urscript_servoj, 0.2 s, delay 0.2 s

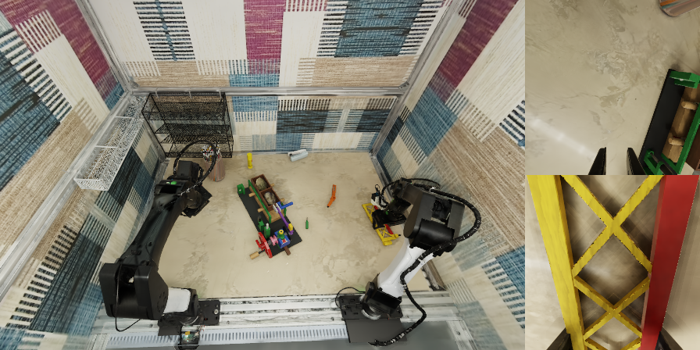R joints -27 111 70 -51 0 -36, 296 -458 14, -4 0 -100, 16 -99 -1, 61. L joints -6 80 72 -58 1 -50, 322 273 188, 39 -4 -92, 64 -70 30, 16. Camera -111 61 889, 62 -2 -78, -3 -100 0
servoj([-0.4657, 1.9330, 1.2282, -0.8840, 0.0040, -0.6300]) # right
rq_move(90) # right
servoj([-0.1036, 1.3918, 1.2521, -1.0147, 0.0093, -0.8776]) # left
rq_move(211) # left

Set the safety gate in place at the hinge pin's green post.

servoj([-0.4653, 1.9156, 1.2562, -0.9490, 0.0074, -0.6298]) # right
rq_move(199) # right
